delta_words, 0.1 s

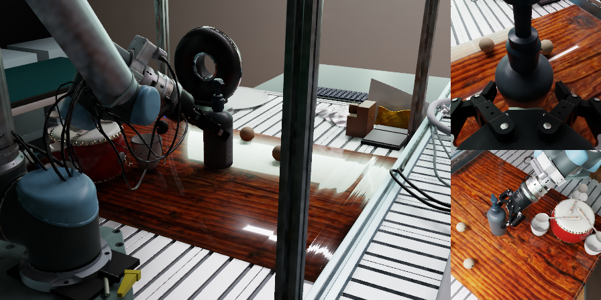R -18 422 1193, 67 62 40, 51 0 -86, 89. Camera 507, 0 37 93, 100 0 0

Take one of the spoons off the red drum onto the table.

R left 7 up 6 near 4 tipaway 0
